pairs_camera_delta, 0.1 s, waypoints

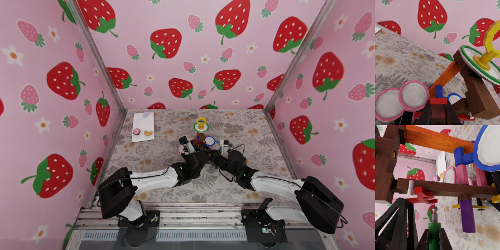R 90 144 799, -74 -34 58, 30 59 74, 13. L 29 94 794, 3 -61 79, 88 -36 -32, 17. Camera 886, -1 -63 -78

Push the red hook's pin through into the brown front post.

R: position x=-2 y=-8 z=-7 rotation rx=+2.0 ry=-1.1 rz=-0.1 grip=-13 | L: grip=-17
